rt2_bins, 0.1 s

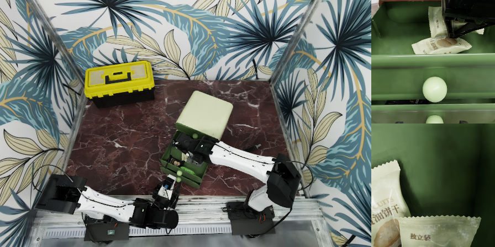R 231 -82 124, 43 -4 -90, 82 -41 41, 36. L 103 24 111, 83 -43 -36, -46 -89 -1, 43. Camera -111 -10 962, 50 -2 -86, -3 -100 1

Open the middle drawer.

0 128 128 128 128 128 128 161 128 128 128 128 128 128 131
